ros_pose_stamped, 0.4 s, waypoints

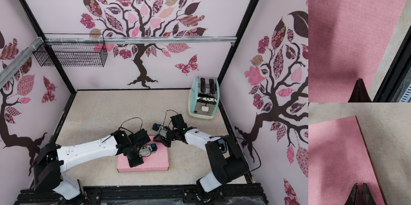R 269 -77 80, 14 78 -61, 98 -21 -5, 10. L 146 15 95, 5 -19 -98, -95 -30 1, 0. Camera -143 -54 879, 65 -2 -76, -3 -100 0
right_pose: {position: {x: 0.2693, y: -0.0774, z: 0.0795}, orientation: {x: -0.704, y: -0.557, z: -0.329, w: 0.294}}
right_gripper: {position: 0.0104}
left_pose: {position: {x: 0.1464, y: 0.0147, z: 0.0946}, orientation: {x: 0.804, y: -0.586, z: 0.075, w: 0.064}}
left_gripper: {position: 0.0000}

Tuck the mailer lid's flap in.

right_pose: {position: {x: 0.2651, y: -0.0915, z: 0.1305}, orientation: {x: -0.721, y: -0.558, z: -0.309, w: 0.271}}
right_gripper: {position: 0.0830}
left_pose: {position: {x: 0.1559, y: 0.0416, z: 0.1558}, orientation: {x: 0.804, y: -0.587, z: 0.076, w: 0.059}}
left_gripper: {position: 0.0705}
